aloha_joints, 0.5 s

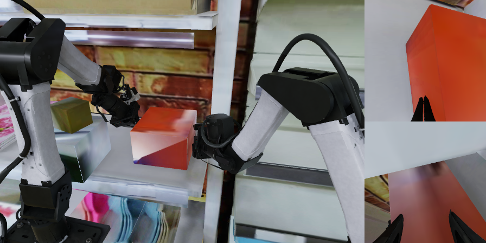R joints 47 125 57 53 13 102, 402 66 15, 81 53 -26, -29 -2 -96, 59. L joints 5 98 59 -22 28 -3, 402 268 29, 49 -41 -77, -10 -90 42, 0. Camera -269 -45 413, 87 21 -45, 23 -97 0
[0.088, 1.706, 1.036, -0.385, 0.482, -0.058, 0.00, 0.821, 2.185, 0.989, 0.924, 0.236, 1.781, 0.64]

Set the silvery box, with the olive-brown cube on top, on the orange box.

[0.154, 1.655, 1.067, -0.505, 0.525, -0.021, 0.00, 0.793, 2.052, 0.829, 0.941, 0.250, 1.756, 0.64]
